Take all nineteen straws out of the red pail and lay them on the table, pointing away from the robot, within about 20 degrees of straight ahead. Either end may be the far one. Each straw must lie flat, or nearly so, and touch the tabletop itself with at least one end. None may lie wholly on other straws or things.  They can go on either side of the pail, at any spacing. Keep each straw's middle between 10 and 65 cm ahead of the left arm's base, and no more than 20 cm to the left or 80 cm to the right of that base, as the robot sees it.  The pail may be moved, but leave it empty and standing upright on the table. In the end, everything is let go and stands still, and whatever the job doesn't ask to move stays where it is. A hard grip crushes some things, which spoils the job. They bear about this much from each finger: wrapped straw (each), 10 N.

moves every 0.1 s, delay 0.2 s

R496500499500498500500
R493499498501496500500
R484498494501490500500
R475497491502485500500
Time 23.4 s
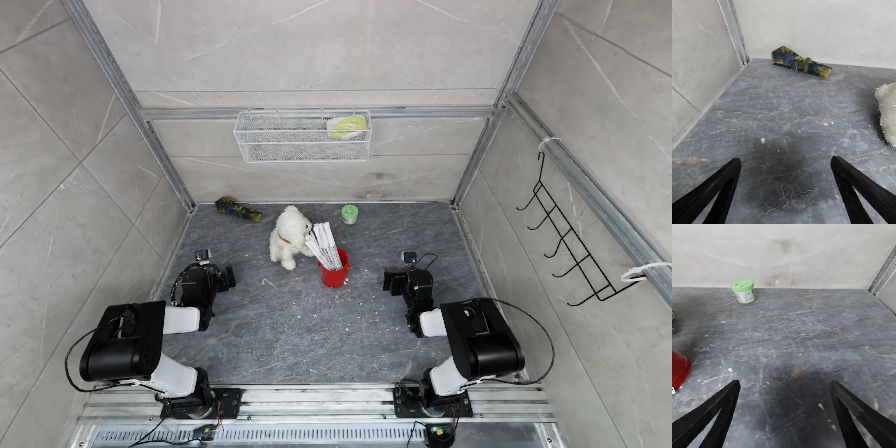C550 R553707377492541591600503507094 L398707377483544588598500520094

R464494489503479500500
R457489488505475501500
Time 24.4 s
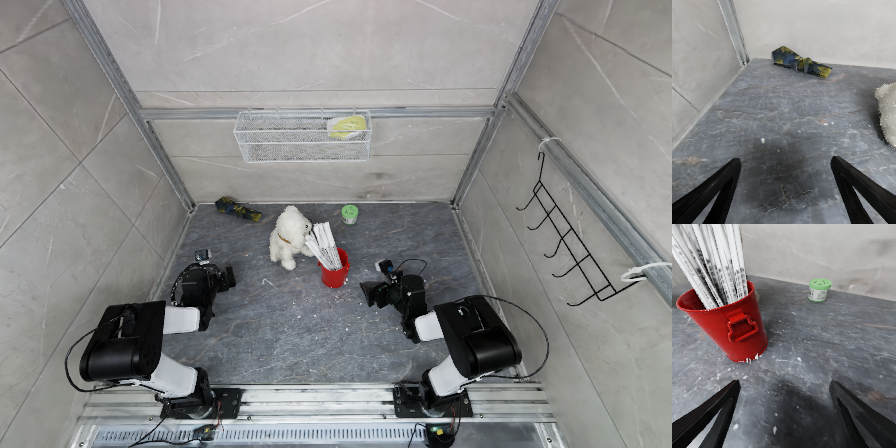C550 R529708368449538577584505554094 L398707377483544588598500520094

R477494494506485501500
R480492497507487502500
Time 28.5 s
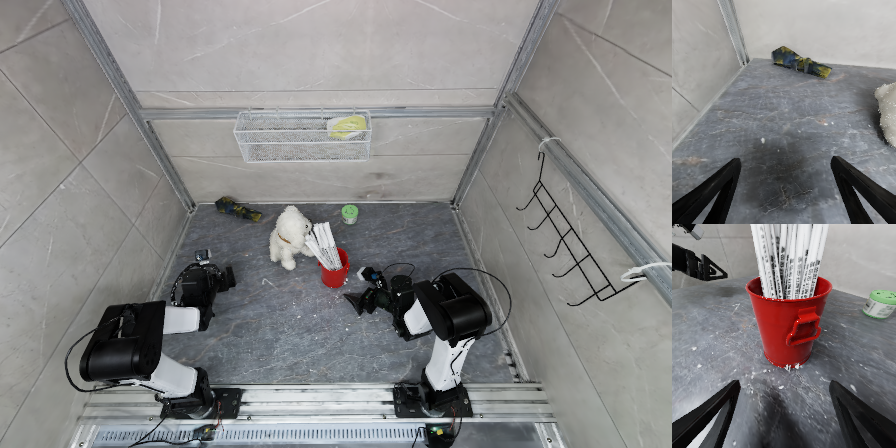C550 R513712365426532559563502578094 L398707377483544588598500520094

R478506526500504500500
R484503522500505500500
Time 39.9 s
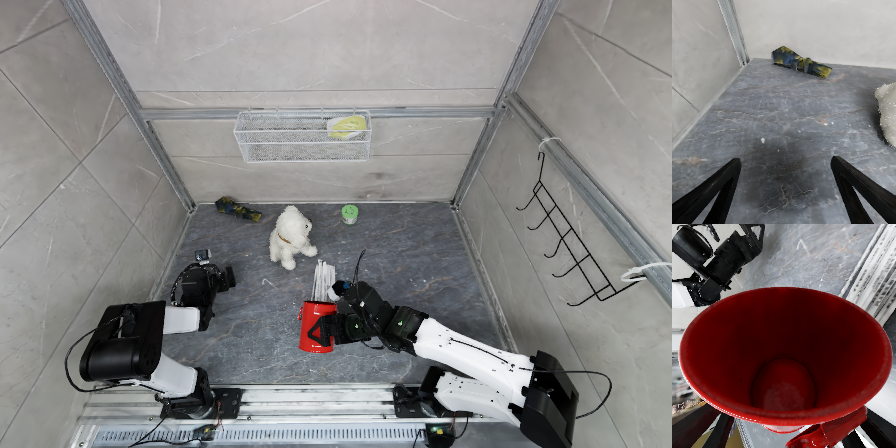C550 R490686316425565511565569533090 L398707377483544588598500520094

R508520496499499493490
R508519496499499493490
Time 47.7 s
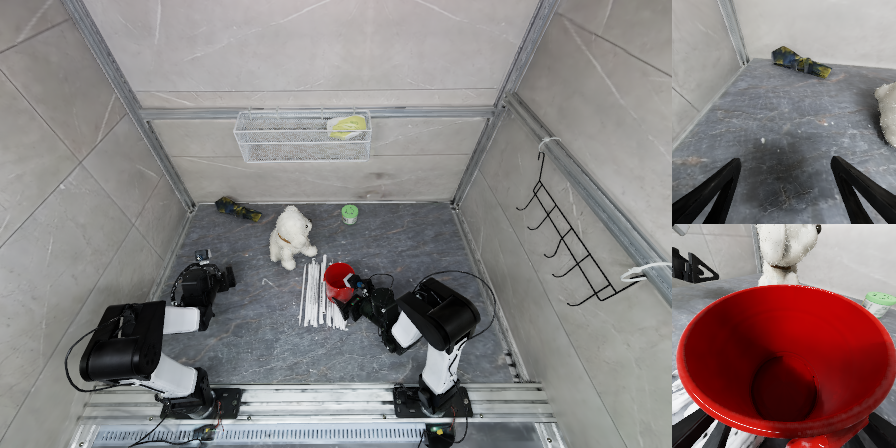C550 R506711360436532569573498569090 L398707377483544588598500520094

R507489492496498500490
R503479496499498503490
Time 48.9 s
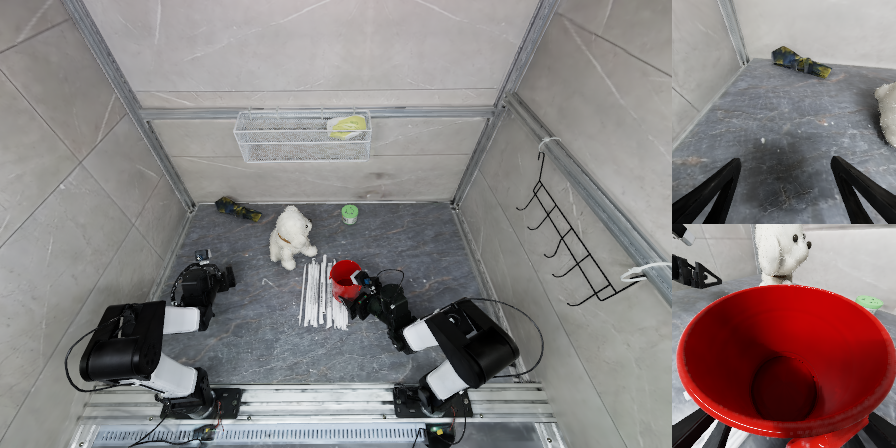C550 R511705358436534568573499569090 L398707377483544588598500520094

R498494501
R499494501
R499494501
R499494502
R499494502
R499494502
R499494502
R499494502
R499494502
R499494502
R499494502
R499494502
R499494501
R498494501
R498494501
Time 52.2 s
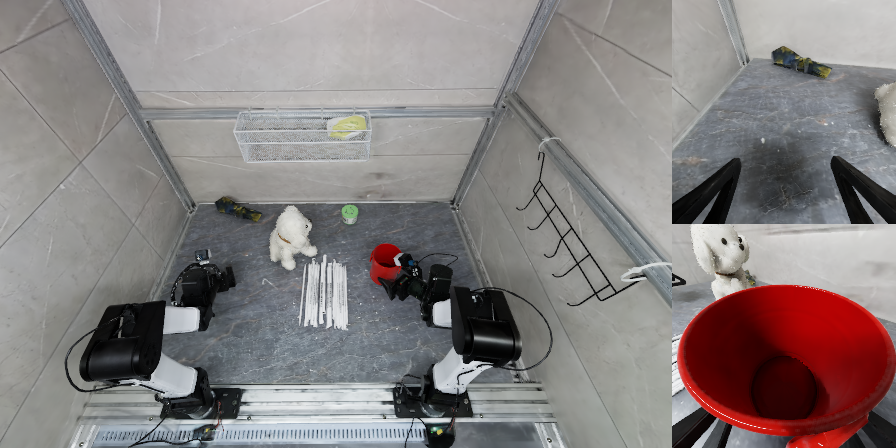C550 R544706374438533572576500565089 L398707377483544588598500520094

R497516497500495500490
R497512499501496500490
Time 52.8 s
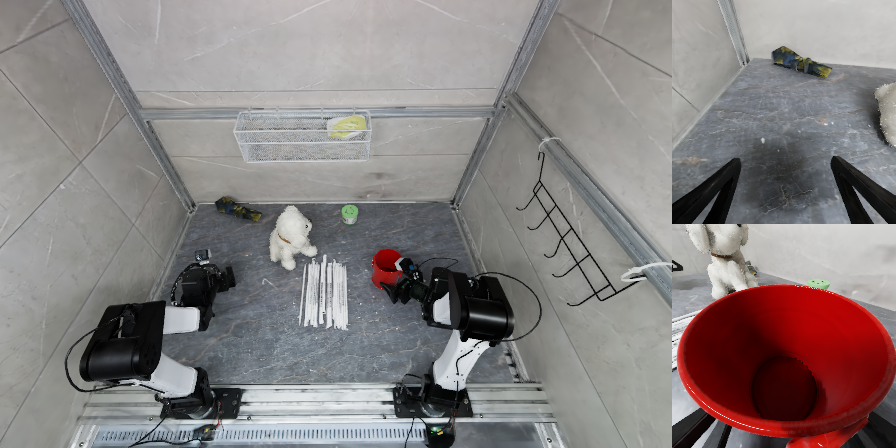C550 R545713374436533569573499568089 L398707377483544588598500520094

R499518495494500501490
R499516495494501501490
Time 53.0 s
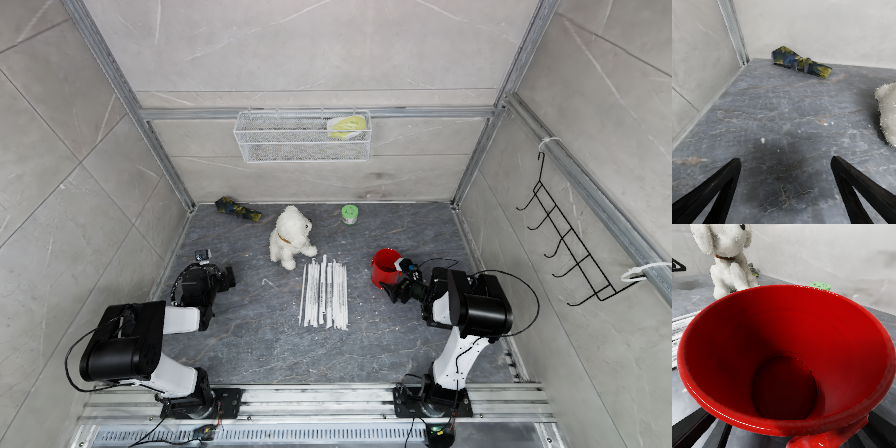C550 R545713374435532569572498569089 L398707377483544588598500520094

R499513495494501502490
R500510495495501503490
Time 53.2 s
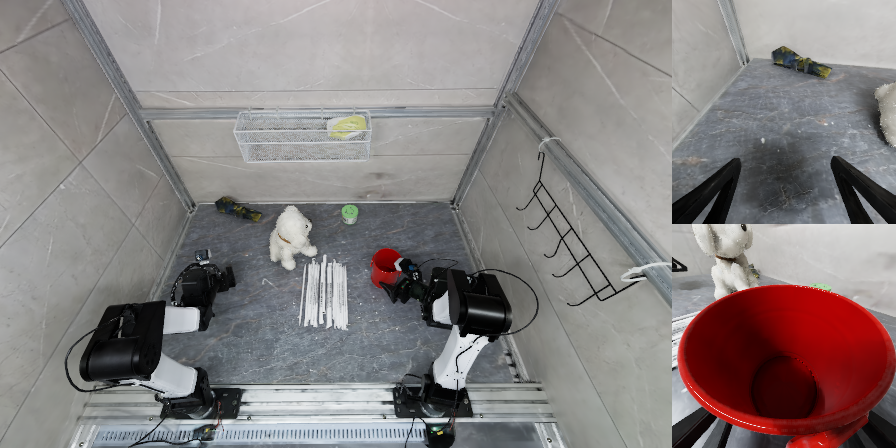C550 R545713375435531569572497569089 L398707377483544588598500520094

R500509496495501503490
R499508496495501503490
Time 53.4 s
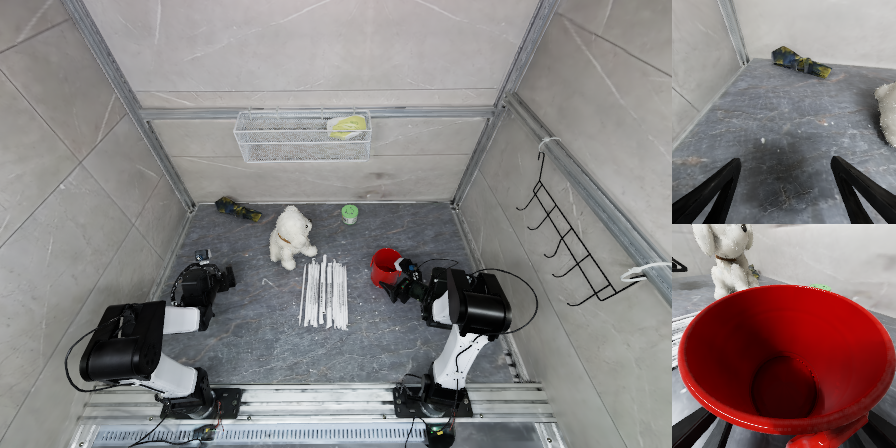C550 R545713375435531569572497569089 L398707377483544588598500520094

R499508495495501503490
R500508495496501503490
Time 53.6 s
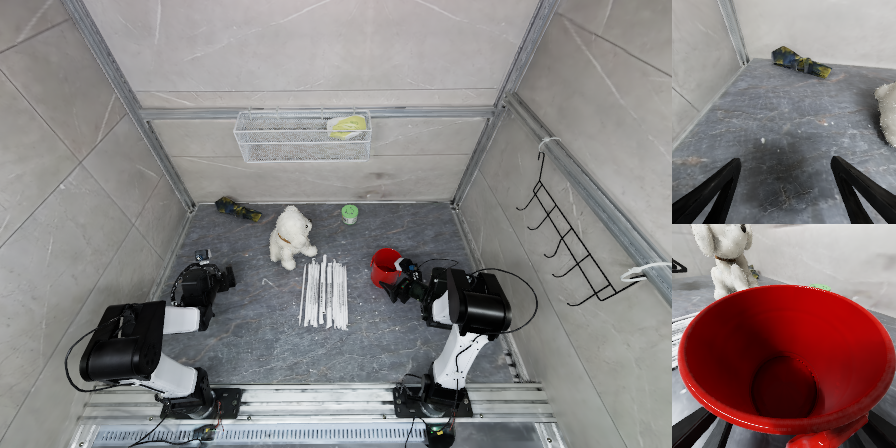C550 R545713375435531569572497569089 L398707377483544588598500520094

R500508495496501502490
R499508496496500502490
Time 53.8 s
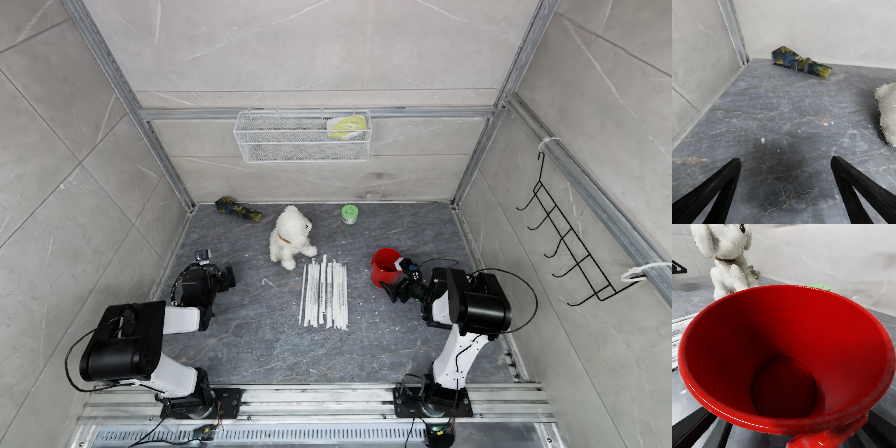C550 R545713375435531569572498569089 L398707377483544588598500520094

R499508496496500502490
R500508496496500502490
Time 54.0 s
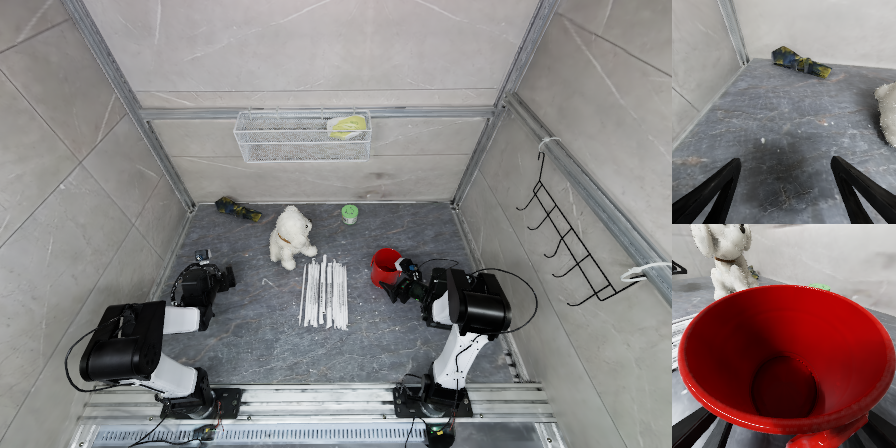C550 R545713375435531569573498569089 L398707377483544588598500520094

R500508496496500502490
R499508496496500502490
R499508496496500502490
R499508496496500502490
R499508496496500502490
R499508496496500502490
R499508496496500502490
R500508496496500502490
R500508496496500502490
R499507496496500502490
R498507496496500502490
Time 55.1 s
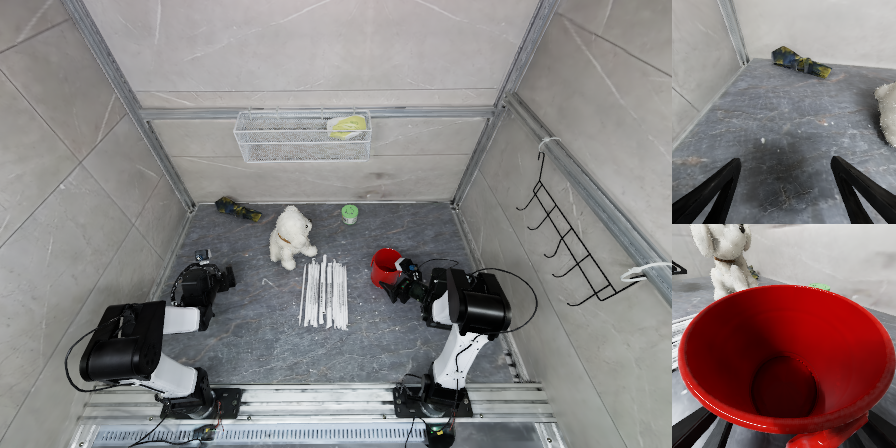C550 R545713375435531569573499569089 L398707377483544588598500520094

R499507496496500502490
R499507496497500501490
R500507496497500501490
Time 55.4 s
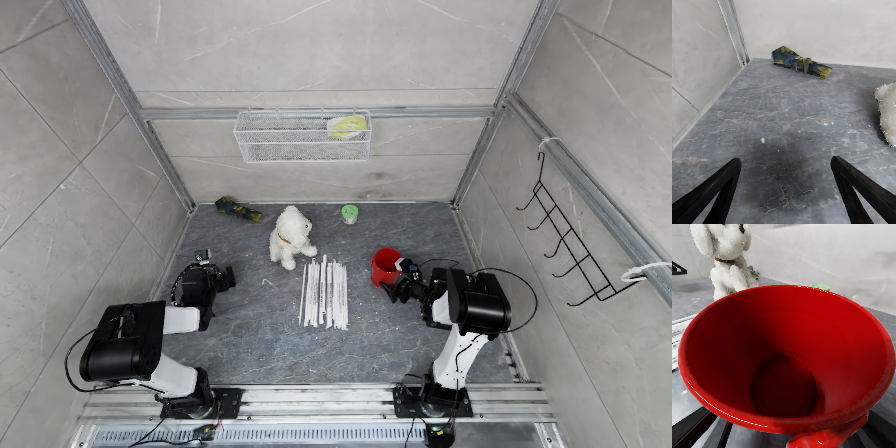C550 R545713375435531569573499569089 L398707377483544588598500520094

R499507496497500501490
R500507496497500501490
R499507496497500501490
R500507496497500501490
R499507496497500501490
R499507496497500501490
R499507496497500501490
R500507496497500501490
R500507496497500501490
R499507496497500501490
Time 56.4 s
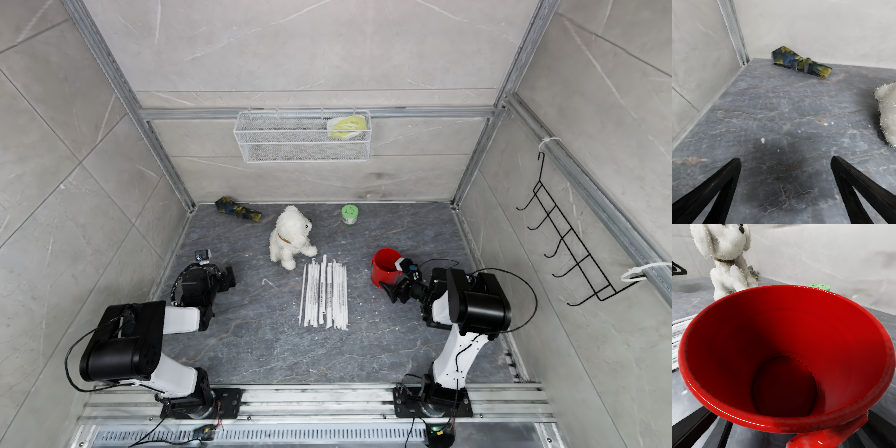C550 R545713375435531569573499569089 L398707377483544588598500520094

R499507495496500501514
R500507495496500501506
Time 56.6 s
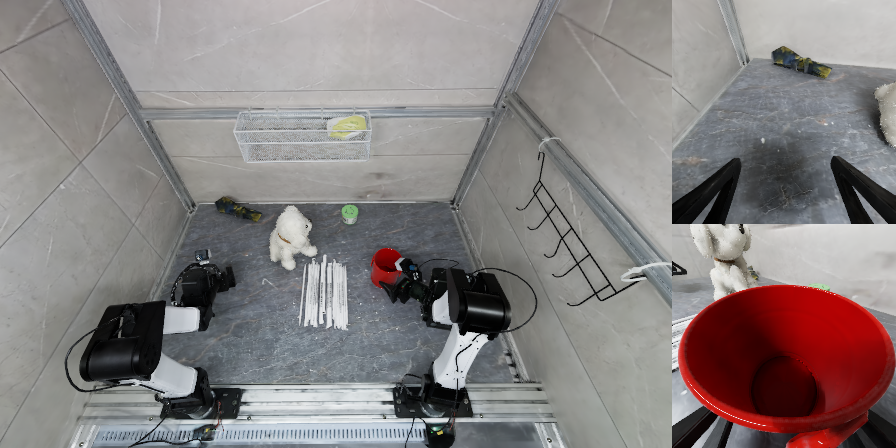C550 R545713375435530570573499569089 L398707377483544588598500520094

R503506492496500501505
R505504489496500501500
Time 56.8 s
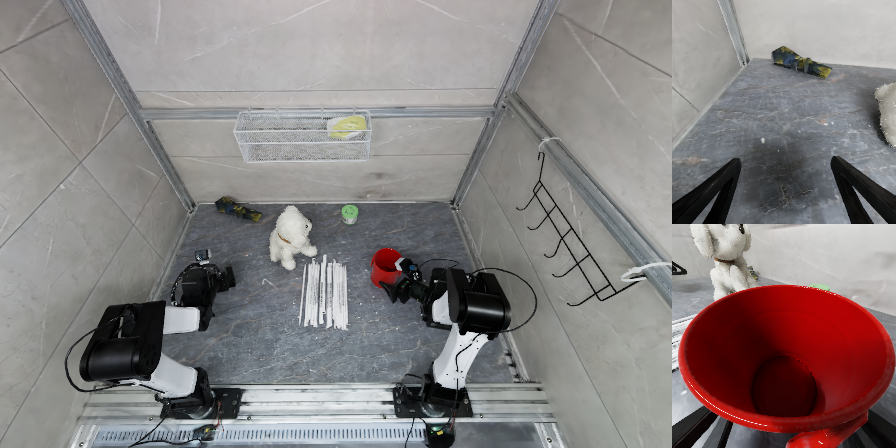C550 R545713375435530570573499569091 L398707377483544588598500520094

R509498483495499500500
R513490479495499499500
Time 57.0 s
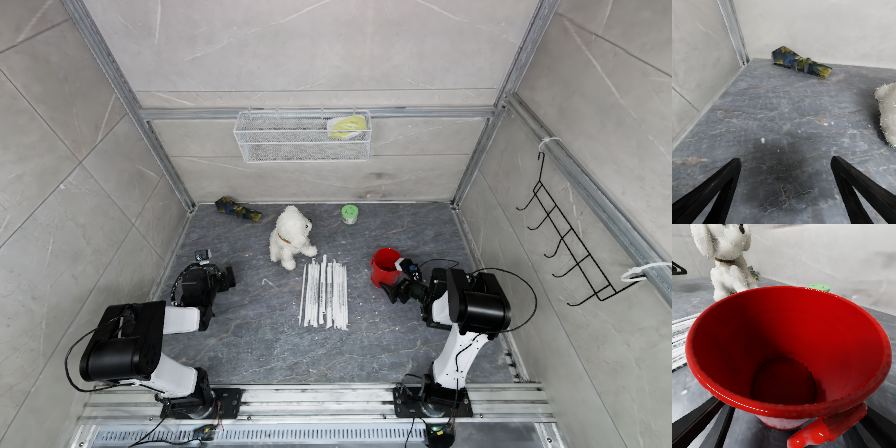C550 R545713375435530570573499569094 L398707377483544588598500520094

R516477474493498496500
R517474469489497494500
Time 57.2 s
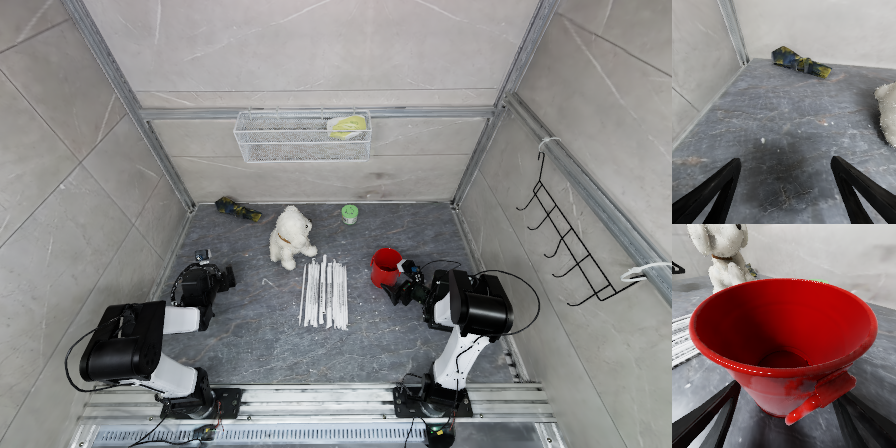C550 R547713373436532570574500567094 L398707377483544588598500520094

R514477467485496494500
R511481468482496494500
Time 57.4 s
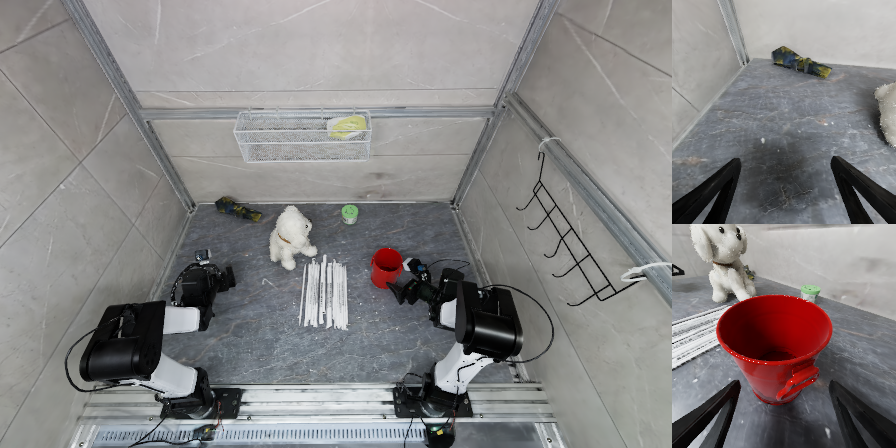C550 R551707371439533572575496566094 L398707377483544588598500520094

R504493469480496497500
R500500470481496498500
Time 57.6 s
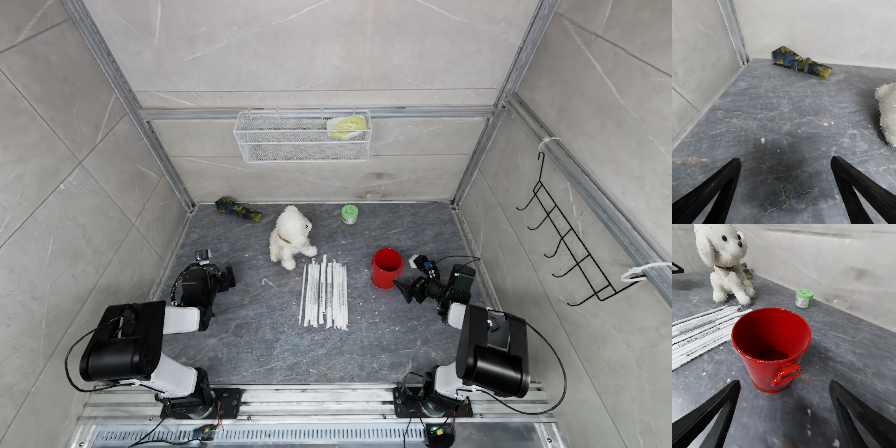C550 R555701369441536572575493566094 L398707377483544588598500520094

R497506476484497500500
R497507483489498501500
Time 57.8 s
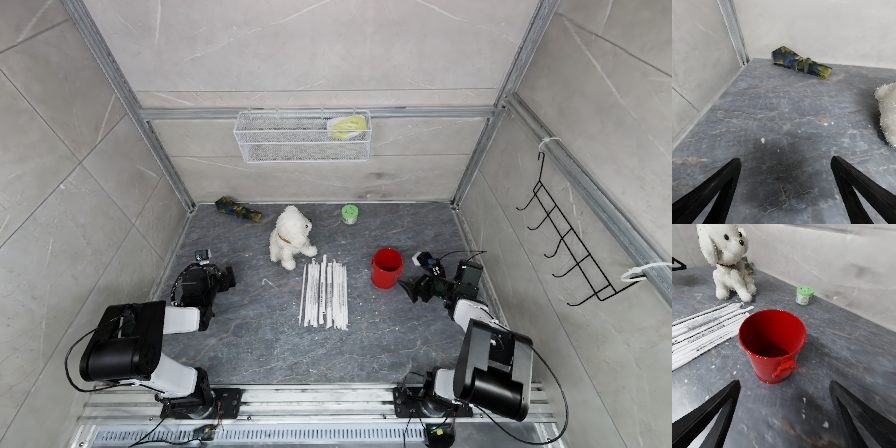C550 R557696367442542570574493566094 L398707377483544588598500520094

R497504489493498501500
R499501493496499500500
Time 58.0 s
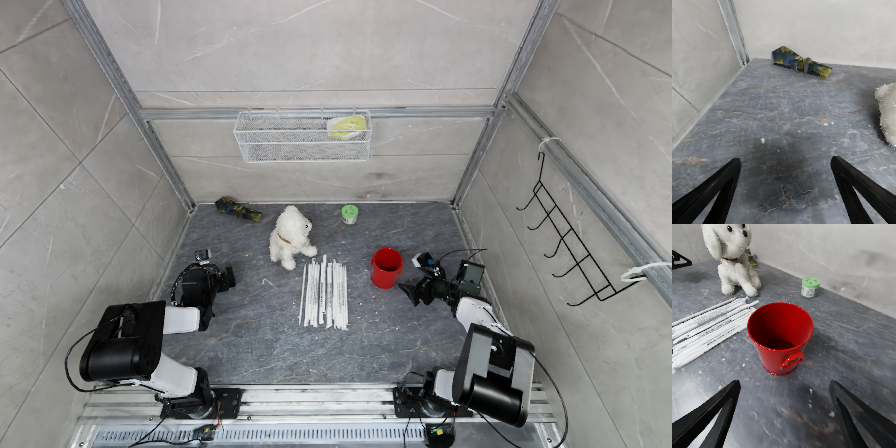C550 R557697363441548565573498568094 L398707377483544588598500520094

R500498495
R500497497
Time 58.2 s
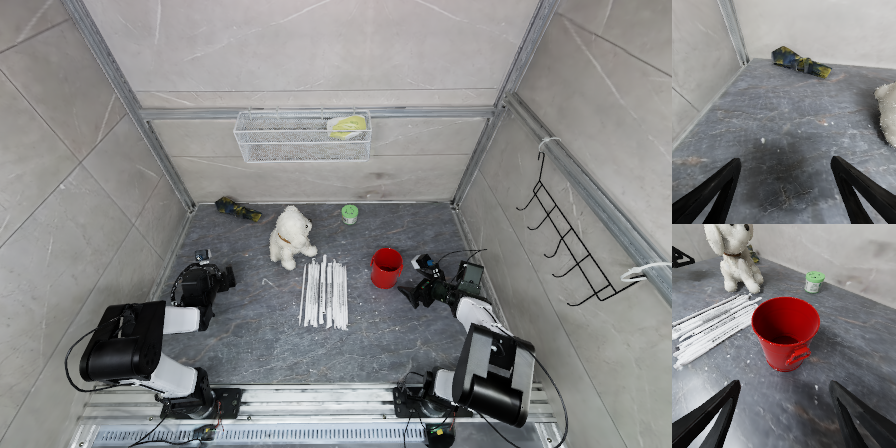C550 R556698362440549563573501569094 L398707377483544588598500520094

R501496498
R501496499
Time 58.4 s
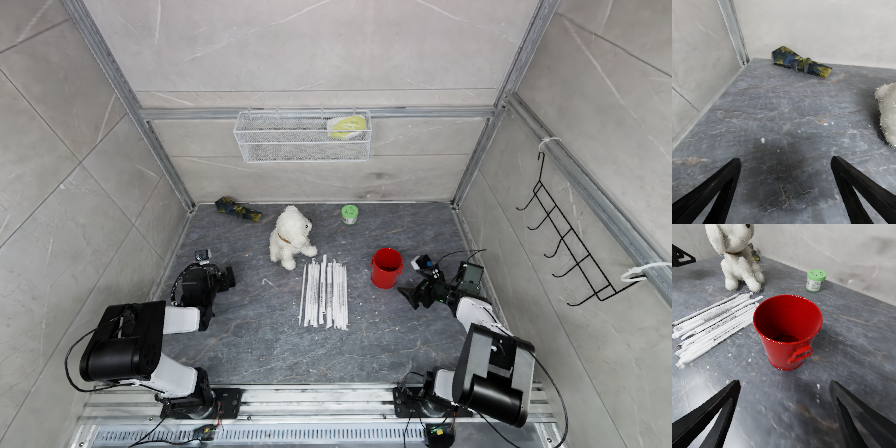C550 R556699361440550562572501569094 L398707377483544588598500520094

R501496499
R501496499
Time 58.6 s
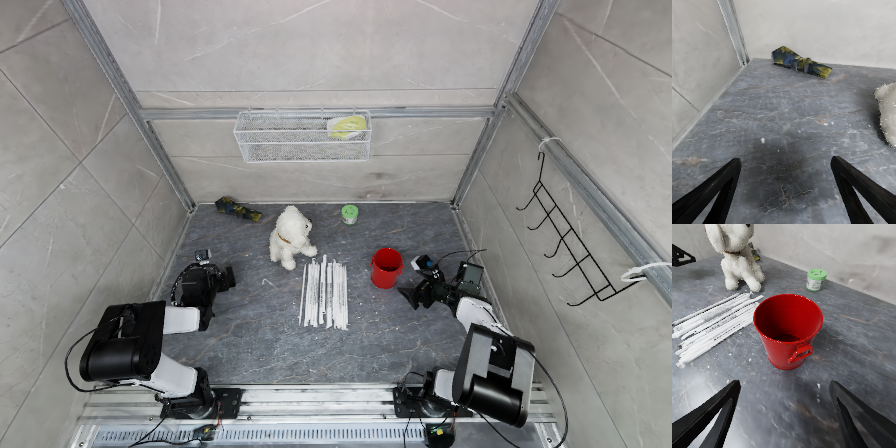C550 R556699361440550562572501569094 L398707377483544588598500520094

R501496499
R501496499
R500496499
R500497498
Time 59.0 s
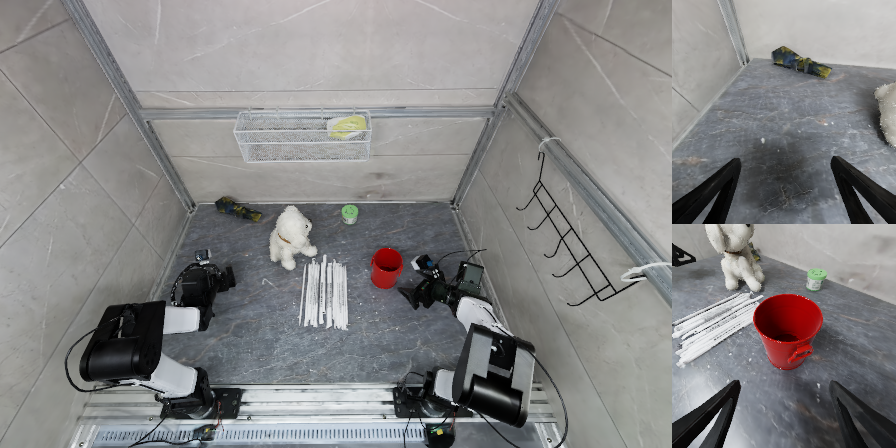C550 R556699361440550562572501569094 L398707377483544588598500520094

R499498498
hold
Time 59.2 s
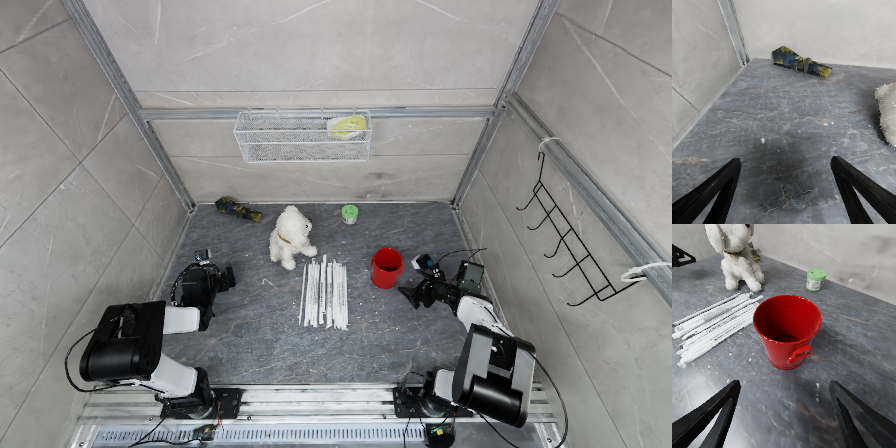C550 R557698361440551562572502569094 L398707377483544588598500520094

hold
hold
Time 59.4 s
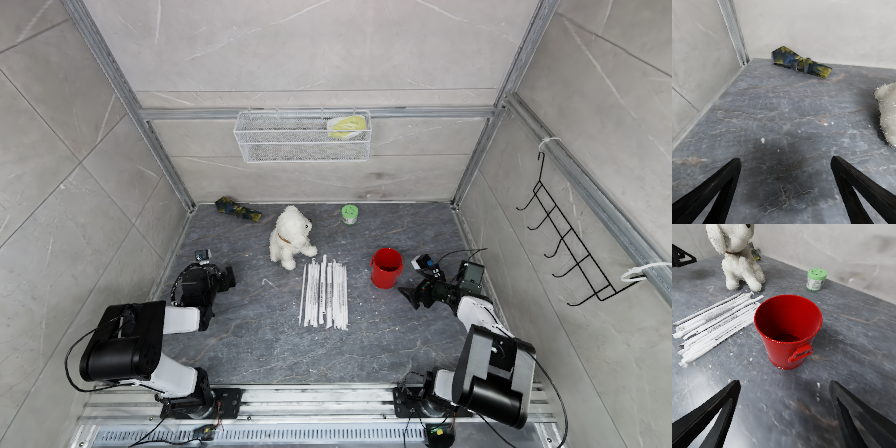C550 R557698361440551562572502569094 L398707377483544588598500520094

hold
hold
hold
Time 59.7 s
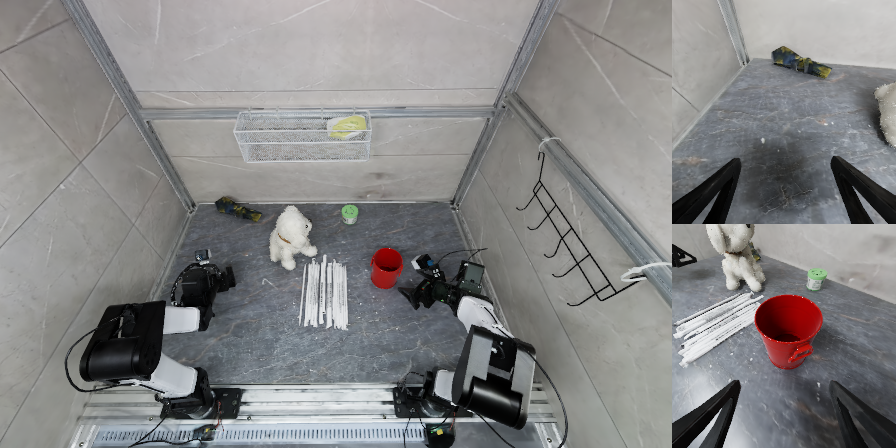C550 R556698361440551562572502569094 L398707377483544588598500520094

hold
hold
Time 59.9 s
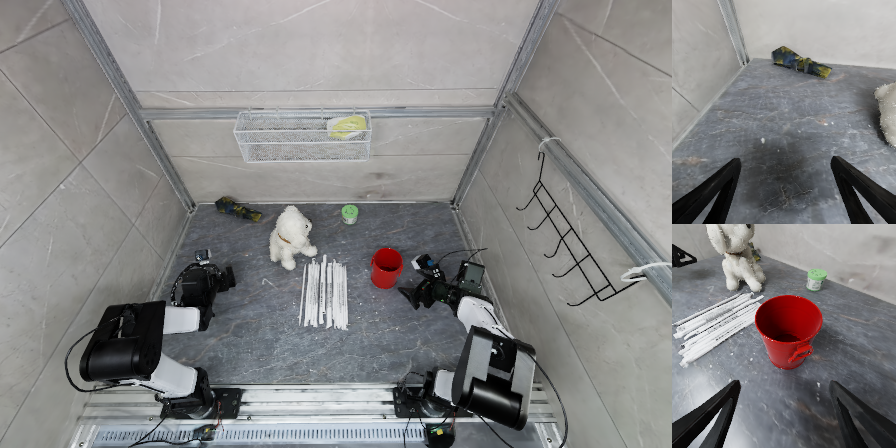C550 R556698361440551562572502569094 L398707377483544588598500520094

hold
hold
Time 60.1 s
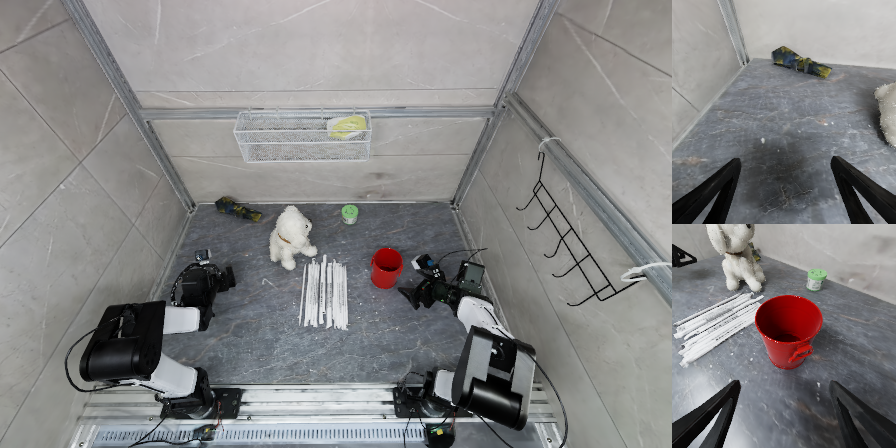C550 R556698361440551562572502569094 L398707377483544588598500520094

hold
hold
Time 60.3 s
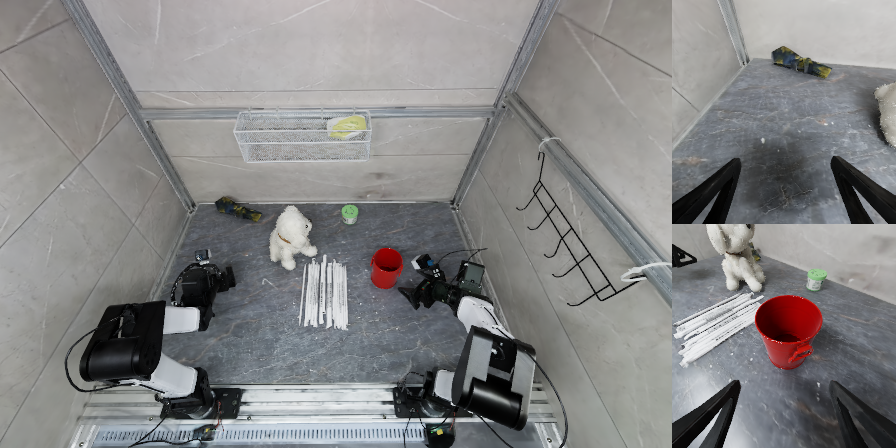C550 R556698361440551562572502569094 L398707377483544588598500520094

hold
hold
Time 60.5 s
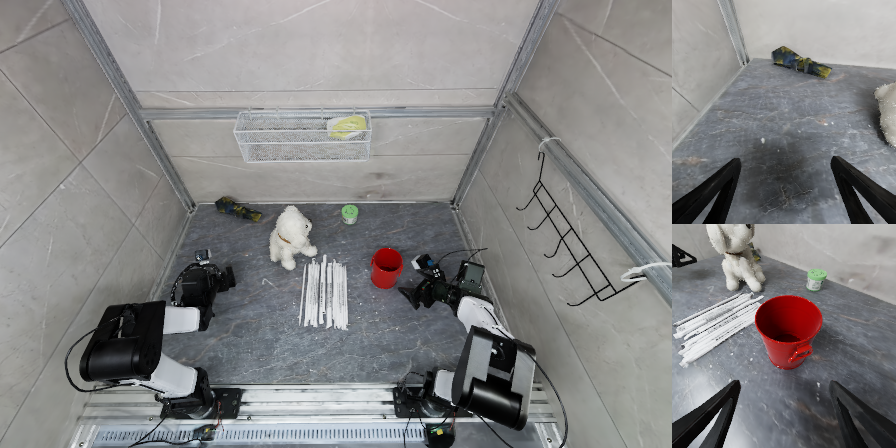C550 R556698361440551562572502569094 L398707377483544588598500520094

done
